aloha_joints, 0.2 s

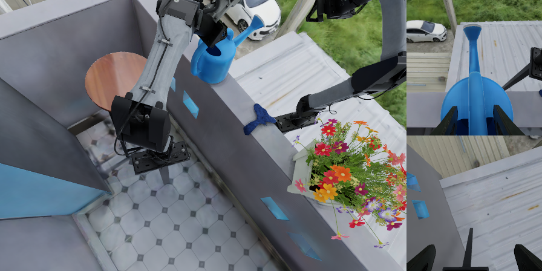R joints -12 77 97 -84 -5 -11, 273 -353 302, 46 -1 -89, -1 -100 0, 92. L joints -33 77 85 -52 28 25, 254 50 318, 28 -74 -61, -94 -35 -1, 44. Camera -194 317 777, 28 -23 -93, -31 -94 14
[-0.576, 1.339, 1.491, -0.910, 0.490, 0.432, 0.47, -0.217, 1.341, 1.698, -1.463, -0.093, -0.184, 1.00]

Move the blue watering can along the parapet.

[-0.592, 1.328, 1.438, -0.886, 0.454, 0.392, 0.39, -0.217, 1.341, 1.698, -1.463, -0.093, -0.184, 1.00]
